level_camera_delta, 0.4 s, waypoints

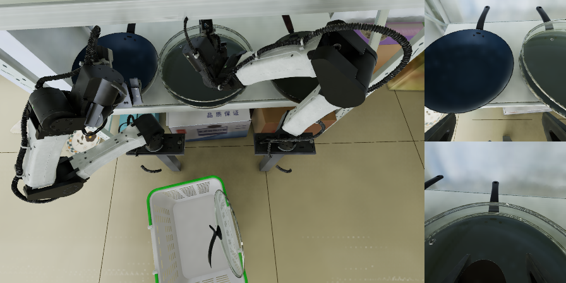R -33 532 529, -10 35 93, 99 -2 11, 60. L -277 486 358, -2 57 82, 100 2 1, 94. Camera 1082, -4 94 35, 100 4 0

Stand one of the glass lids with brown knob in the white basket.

R486504507499493501493 L500500500
